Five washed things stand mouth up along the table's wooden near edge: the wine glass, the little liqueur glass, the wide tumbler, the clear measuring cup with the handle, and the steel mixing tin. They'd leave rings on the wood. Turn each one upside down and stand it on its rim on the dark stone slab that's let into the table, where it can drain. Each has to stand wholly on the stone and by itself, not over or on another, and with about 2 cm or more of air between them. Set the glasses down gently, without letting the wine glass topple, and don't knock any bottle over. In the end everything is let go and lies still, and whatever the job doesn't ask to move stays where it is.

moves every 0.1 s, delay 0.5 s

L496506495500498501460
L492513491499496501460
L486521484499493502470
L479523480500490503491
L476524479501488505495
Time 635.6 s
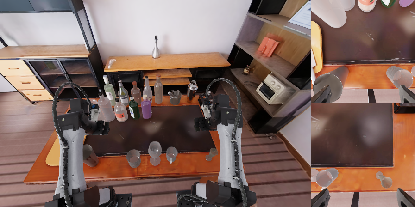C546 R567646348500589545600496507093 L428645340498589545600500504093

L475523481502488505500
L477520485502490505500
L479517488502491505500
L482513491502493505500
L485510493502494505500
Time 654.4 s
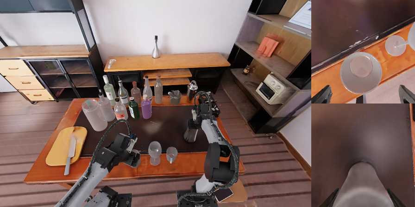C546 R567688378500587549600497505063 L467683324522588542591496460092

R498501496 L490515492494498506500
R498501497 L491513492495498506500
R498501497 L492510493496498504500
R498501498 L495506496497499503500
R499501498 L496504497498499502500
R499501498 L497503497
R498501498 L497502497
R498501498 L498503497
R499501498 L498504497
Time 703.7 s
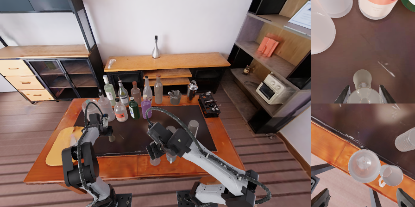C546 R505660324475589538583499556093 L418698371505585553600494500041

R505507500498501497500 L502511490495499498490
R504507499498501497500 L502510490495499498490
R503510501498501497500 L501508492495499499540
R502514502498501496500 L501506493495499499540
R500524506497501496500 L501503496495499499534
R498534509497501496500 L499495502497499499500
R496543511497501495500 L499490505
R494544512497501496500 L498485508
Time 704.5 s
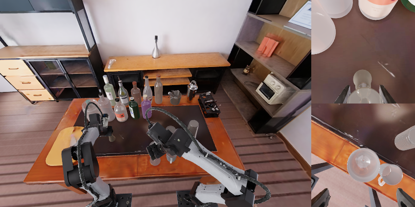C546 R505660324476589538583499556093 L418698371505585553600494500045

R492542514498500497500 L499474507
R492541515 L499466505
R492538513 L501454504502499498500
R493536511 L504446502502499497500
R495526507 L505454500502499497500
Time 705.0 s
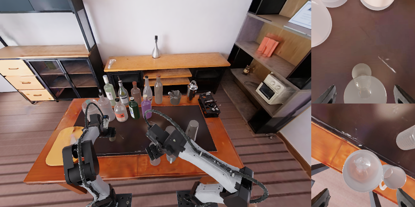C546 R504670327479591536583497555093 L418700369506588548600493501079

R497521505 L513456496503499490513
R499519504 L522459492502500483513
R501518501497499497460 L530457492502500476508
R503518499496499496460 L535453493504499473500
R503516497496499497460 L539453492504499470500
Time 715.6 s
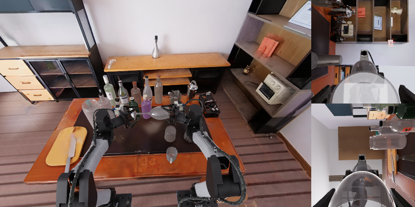C546 R507641370407503538502600499074 L477640366583502556501400502092

L500501500500500500460
L500501500500500500460
L500501500500500500460
R500500501500500500520
R500500501500500500520
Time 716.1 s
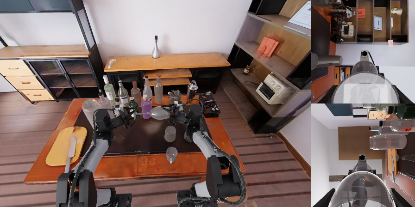C546 R507641370407503538502600499074 L477640366582502557501400502070

R500500501500500500518
hold
hold
hold
R505501501 L497499499
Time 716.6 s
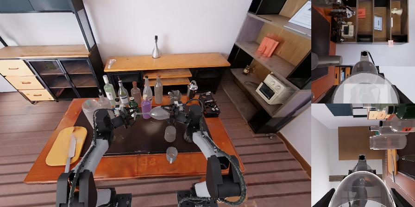C546 R507641370407502538502600499092 L477640366582502557501400502070

R510501501 L493499499
R521501502 L485499499
R530502501 L479499498
R530506497500499496500 L476501498500501503490
R526510492500497492500 L478504497500502507490
R515517484501495485500 L485507497500503515490
R508521477503494479500 L489508498500504521490
R503529471503494475500 L492512497499504525490
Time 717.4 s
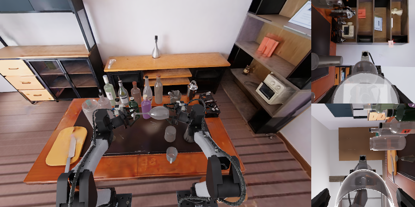C546 R512641370408502539502600499093 L475640367582502558501400502070

R501538468501495472500 L491521496497503527490
R502545467500496470500 L490529496494501528490
R503546466499496469500 L490531495493501529490
R502543466500495469500 L490528495494501530490
R503539466501495468500 L491524494495502530490
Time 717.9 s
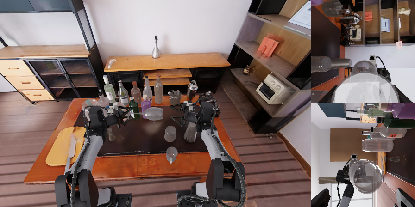C546 R522643369409514540516599503093 L467640368580513558515401500070

R504537467502495468500 L492522494496503530490
R506537468502496468500 L491521494496502529490
R507539469501496468500 L489521495496502529490
R508544469499497468500 L489520496496501529490
R509545469499498468500 L488518498497501529490
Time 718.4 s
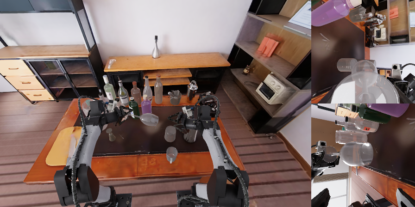C546 R523655359417542537548587507093 L463648370570542558549413504070

R511545470499498467500 L487517499497500530490
R513543471500499467500 L486515499497500530490
R514541473500499467500 L485514500498500530490
R516541473500500467500 L484514500498499530490
R517539474500501468500 L483514501498499530490
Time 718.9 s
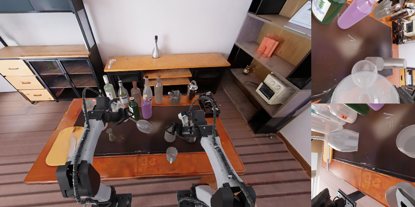C546 R523665348435566538575564516093 L461655370552567554577436505070

R518534478500502471500 L483514502498499529490
R518530481499503474500 L482514502499498528490
R518525485499504478500 L484517501499498522490
R516523486499504481500 L485519500499498516490
R515518489498505485500 L488518500499498510490
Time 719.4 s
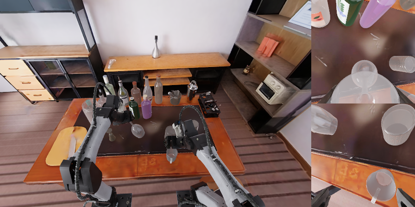C546 R524677338460583540591532524093 L459662370525582551595468504070

R514516490498504487500 L491518500499498507490
R513514491498504489500 L495515501500499504490
R512514491497503490500 L496512501
R511513491497502491500 L497511500
R511512492496502493500 L497509501
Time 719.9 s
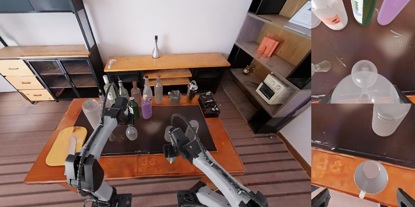C546 R526684332480588542596509527093 L456668370503587549600494504070

R510512492496502493500 L497510500
R510511492496502494500 L497510500
R509511493496502494500 L497510499
R509511492496501494500 L497508499
R509511492496501494500 L497506499
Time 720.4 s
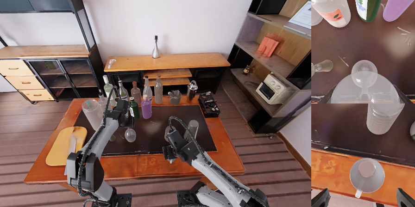C546 R527685331487589544597502525093 L454674371500587549600498504070

R508511492496501494500 L497503499
R508511492496501495500 L497502499
R508511492496501495500 L497502499
R509511493496501495500 L497502498
R508510493496501495500 L497502498
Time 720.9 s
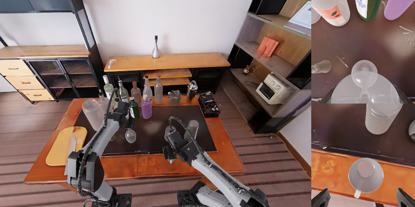C546 R527685331488589545597501524093 L454677371500588548600498504070

R508509493496501495500 L496502498
R508509493496501495500 L496502498
R508509493496501495500 L497502497
R508509493496501495500 L497502497
R508509493496501495500 L497502497
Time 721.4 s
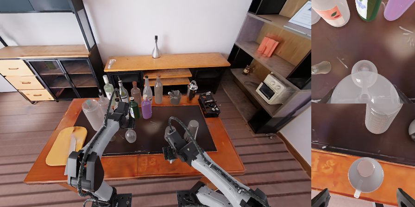C546 R527686331488589544597501524093 L455677371500587549600498504070

R507509494496501495500 L497502497
R505508495497501496500 L497502497
R503505497498500498500 L497501498
R502503498 L497501498
R501502499 L497501498
R501502499 L497501497
L497501497
L497501498
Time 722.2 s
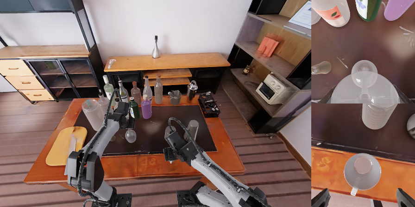C546 R529687329492590542597498524093 L454677371500587549600498504070

L497501497
L497501497
L497501497
L497501497
L498501497
L498501497
L498501498
L497501498
R500503502 L498501498499499501523
R499507504 L499501498499500501523
R497516508 L499501499499500501521
R494523514 L501500499
R492527518 L502499499
R490526521502499502500 L502497499
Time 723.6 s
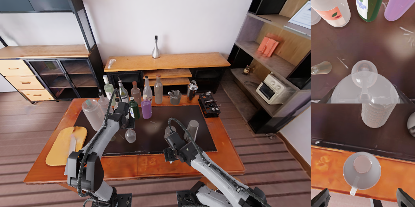C546 R529688329492591541597498524093 L454677371499587549600498504071

R489521521504498503500 L503486499
R489517520504498503500 L503475499
R490510516504498504500 L504462499499500497500
R491505514504498503500 L505458497499500495500
R492501510503498503460 L508468492497501489500
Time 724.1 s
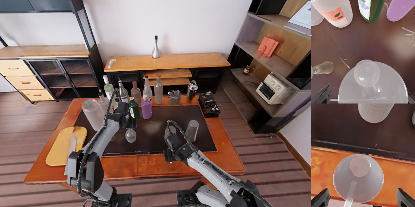C546 R530697331495592538597495523093 L453677371497587550600500505092

R493500507502499502460 L511480488495501483500
R495500505501499502460 L515490485494502476500
R495500504501499502460 L516489485495501471500
R495500504501499502460 L519483486498501467500
R495500504501499502460 L523481486499501466500
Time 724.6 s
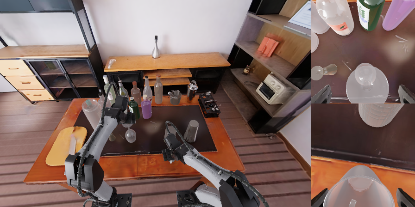C546 R529704335495592540597496523084 L454664373498584554600499505092

R495496504 L525483486499502465500
R495491503 L526484488499502465500
R495481504501499504490 L525483490500502464500
R493470505501499506490 L525480491501502464500
R489460510500500512490 L525477492502503464500
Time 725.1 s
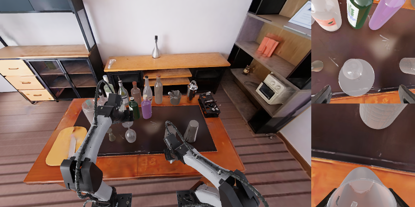C546 R528704336494591540597496523068 L456659370519583552597474506092

R485456514500500518490 L525475492502503464500
R483458516498501523490 L524474492503503464500
R480461515497500526490 L523473492503503464500
R476460515497499529490 L522471492503503464500
R473459517497498530490 L521469493504504464500
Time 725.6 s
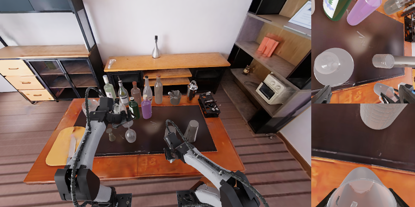C546 R528700336492591540597499523068 L462656366546571553581442507092

R472459517497498531490 L520468493504504464500
R472457518497499532490 L519467493504504465500
R471455519498499533490 L517466493505504467500
R471453521498500534490 L515465494505504470500
R471451522499500534490 L513467494506505474500
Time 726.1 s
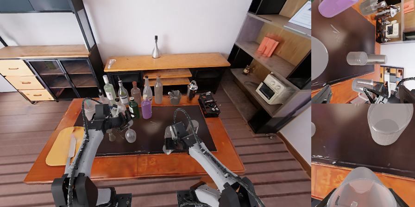C546 R523686344467586539594528517068 L469652362570545556550414508092

R472449522499500535490 L512468494506505478500
R472447522500500535490 L511471493505505482500
R473445523501500535490 L510474492505505486500
R473444524501500534490 L508478492504506490500
R475442524501500534490 L506484493504506494500
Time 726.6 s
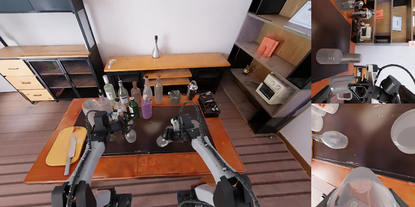C546 R516676350441573535580560510068 L473648361579517559516402507092

R476442524501500534490 L505488494503505496500
R479443523502500533490 L505493494501505498500
R484454516502499526490 L505496494500505498500
R486462513502499522490 L505497494500505499500
R488466511501499519490 L505497494500505499500
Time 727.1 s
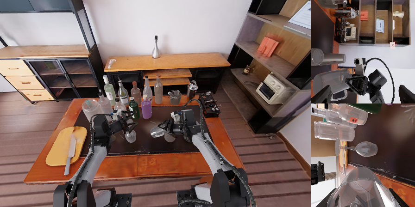C546 R508664358420549535553585503068 L475642360580502559501400503092

R489468510502499518490 L505498494500505499500
R491471509502499516490 L505498494500505499500
R492476505503498512490 L505498494500505499500
R492478503503498510490 L505498494500505499500
R492479502503498509490 L505498494500505499500
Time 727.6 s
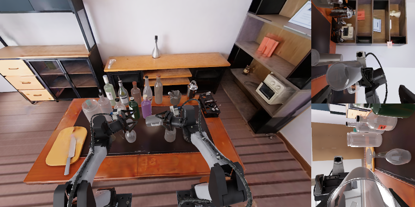C546 R502651365411524538526597499068 L475641360580501559500400502092

R492481502503498509490 L505498494500505500500
R492483502503498509490 L505498494500505500500
R493484502503498508490 L505498494500505500500
R494486501503498507490 L505499494500505500500
R495486500503498505490 L505498494500505500500
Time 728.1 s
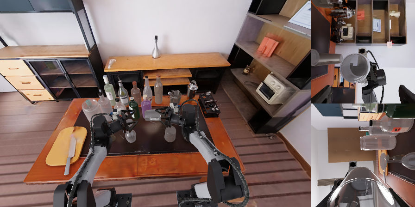C546 R501645368409513540513599498068 L475641360580500559499400502092

R495489499503498504490 L505499494500505500500
R495491498503498502490 L505498494500505500500
R495492498503498502490 L505499494500505500500
R496493498503498501490 L505499494500505500500
R496493498503498501490 L505498494500505500500
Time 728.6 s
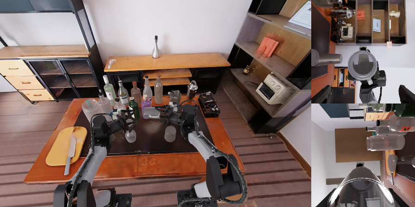C546 R499642370408506540505600497068 L475641360580500559499400502092

R496493499504498501490 L505498494500505500500
R496493499504498501490 L505499494500505500500
R496493499504498501490 L505498494500505500500
R496493498504498501490 L505498494500505500500
R496492498504498501490 L505498494500505500500
R497493498503498501490 L505499494500505500500
R497494498503499501490 L505498494500505500500
R497494499503499501490 L504498495500504500500
R497494499503499501490 L503499496500504500500
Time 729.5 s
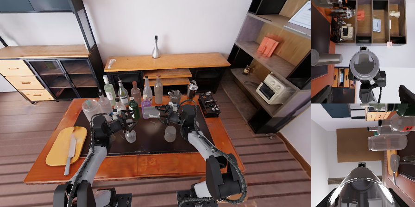C546 R499642370408505540504600497068 L475641360580500559499400502092

R498495499 L503499496500503500500
R498495499 L503498496500503500500
R498495499 L503499497500503500500
R498496499 L503499497500503500500
R498496499 L503499497500503500500
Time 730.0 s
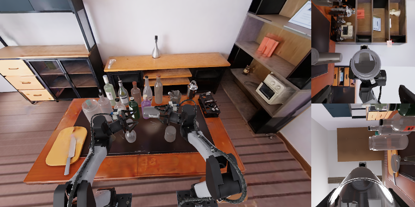C546 R498641370408504539503600498068 L475641360581500558499400502092

R498496499 L503498497500503500500
R498496499 L503498497
R498496499 L502498497
R498496499 L502498498
R498497499 L502499498
R499498499 L502499498
L502498498
L502499498
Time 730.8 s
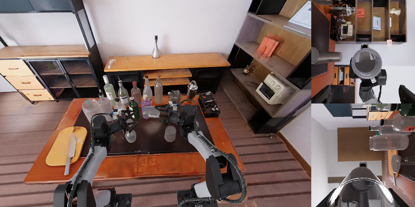C546 R498641370408503539503600499068 L476641360582500557499400502092

L504497501
L506496503
L512494510500502501500
L515492518500502502500
L521492524
L524495526
L525498525
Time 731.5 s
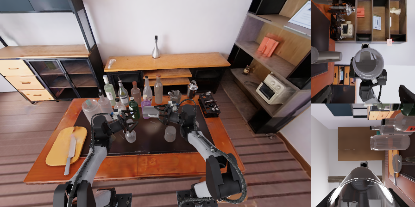C546 R498640369408502539503600500068 L476641359583500556499400502092

L524499525
L517497522501497501500
L511496518502497501500
L505495513502497501500
L502495510502497501500
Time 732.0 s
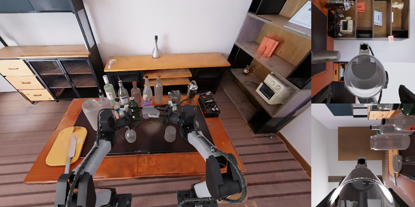C546 R498640369408502539503600500068 L486639365585502552501400502092

L501495508
L500496507
L500497507501499500460
L500497506501499500460
L500497506501500500460
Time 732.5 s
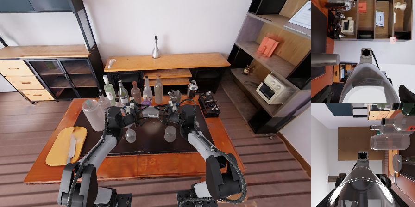C546 R498640369408502539503600500068 L491640369585503553501400503092

L500498506501500500460
L500498506501500500460
L500498506501500500460
R500498500500500500526 L500498506
R500498500500500500526 L500498506
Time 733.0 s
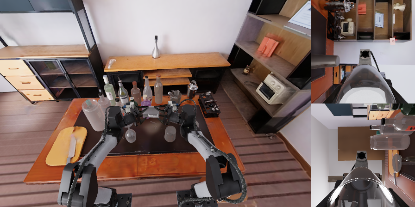C546 R498640369408503539503600500068 L491640370584503554502400502061

R500499500500500500523 L500498505
L500495502
L500492500
L500494500
R505500500 L497496499
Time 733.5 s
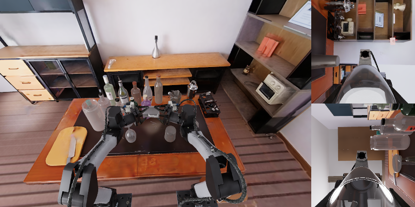C546 R498640369408502539503600500092 L491640370584503554502400503061

R510500500 L493498498
R520499499 L487499496501500502490
R528499498 L481499495501500504490
R529496493 L483502494500500510490
R523493486 L490502492500501515490
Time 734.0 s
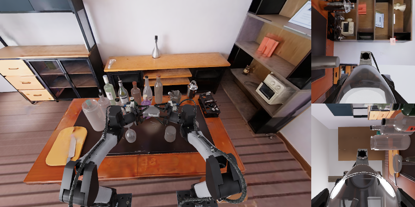C546 R498640369408502539502600500093 L492640371584503554502400502061

R516493480 L499504492500502521490
R513495478497498499500 L502510493498502525490
R511498478495499499500 L503518494496501529490
R511500479494499499500 L503526495494500531490
R511503484494500499500 L503534496492499532490
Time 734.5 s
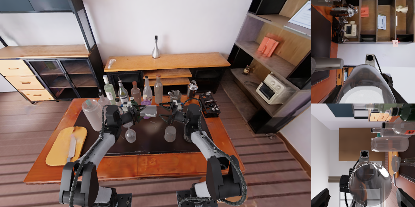C546 R506638370408501540502600502093 L487641372583507556507400502061

R509506487494500500500 L500539496491498532490
R506510493494500500500 L499538496492498533490
R504512496494500500500 L497534496493498533490
R503511498495501499500 L496530496493498533490
R503511499495501499500 L495529496493498533490
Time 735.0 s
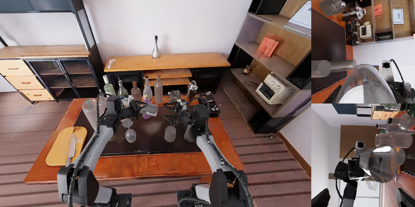C546 R510630361407500538502600505093 L489637373577531556539408497061

R503510499496501499500 L494530495494497533490
R503509499497501500500 L493533495494497533490
R503508499 L491544494494497532490
R503508499 L489552496494497531490
R503508499 L487546495495497524490
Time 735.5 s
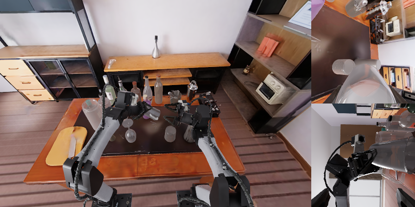C546 R511630360407500537502600503093 L491643374562556555567426500061

R503507499 L487549496495497521490
R503506499 L487554495495497520490
R503504499 L490559497496497520490
R503504499 L493549498497498516490
R502504499 L493546500498498515490
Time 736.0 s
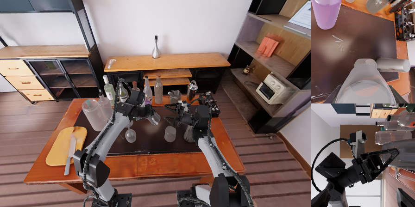C546 R511631360407501537502600502093 L493652374540575553588452501061

R502504499 L492545501500498515490
R502503499 L493551500499498517490
R501502499 L494546499498498515490
R501502499 L493546499499498514490
R501502499 L491546499500498514490
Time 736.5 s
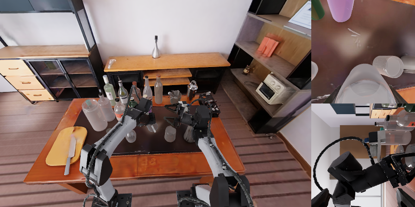C546 R512632360407501538502600501093 L492670373522584550596473503061

R501502499 L491549498499498515490
R501502499 L492538498499498512490
R501502500 L492534498499498509490
R501502500 L491528497500498507490
R501502500 L491528496499498507490
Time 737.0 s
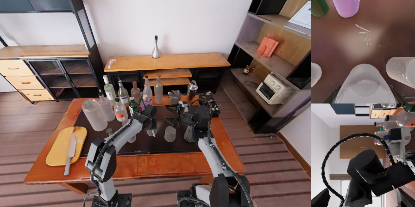C546 R512632360407501538502600501093 L491685373509586550599487503061

R500503500 L492530494498498506490
R500502500 L492528493498498505490
R500502500 L492523493498499505490
L492521493498499504490
L492520494498499504490
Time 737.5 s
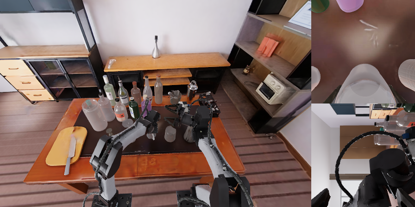C546 R512632360407501538502600501093 L491696374502586551600495504061

L492522492497498505490
L491523492496498505490
L491523491496498505490
L491521491497498504490
L490518490497498504490
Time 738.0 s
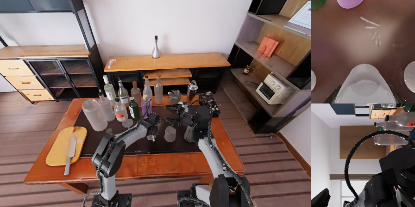C546 R512632360408501538502600501093 L492700374502586552600496503061

L491515491497498504490
L491514491497498504490
L491513491497498504490
L491513491496498505490
L490514490496498505490
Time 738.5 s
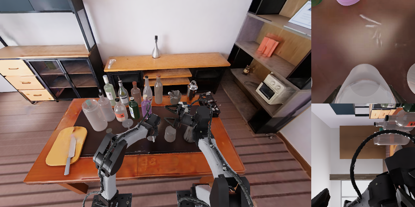C546 R512632360408502538502600500093 L492703374502586552600496503061

L490514490496498505490
L490513490496498505490
L490513490496498505490
L491513490496498505490
L490513490496498505490
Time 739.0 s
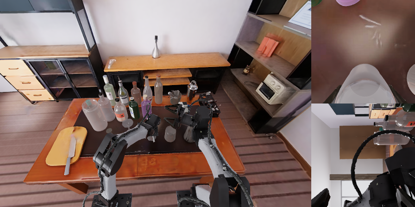C546 R512632360408502538502600500093 L492703375502585552600496503061

L491513490496498505490
L490513490496498505490
L491513490496499505490
L491513490496498505490
L491513490496498505490
L491513490496498504490
L490513490496498504490
L490513490496498504490
L490513490496498504490
L490513490496498504490
L491513490496498504490
L491512491496499504490
L493509493497499504490
L494507494498499503490
L494507494497499503490
L495507494497499503490
L495506495498499502490
L495506495498499502490
L495509495498499502490
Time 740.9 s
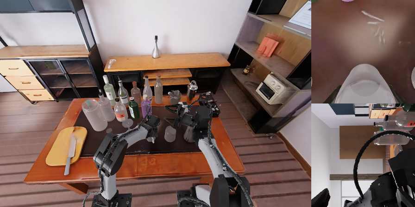C546 R512632360408502538502600500093 L491705374500586551600497504061

L495511495498499502490
L496512496498499502490
L500500500500500500490
L500500500
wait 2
L500500500500500500533
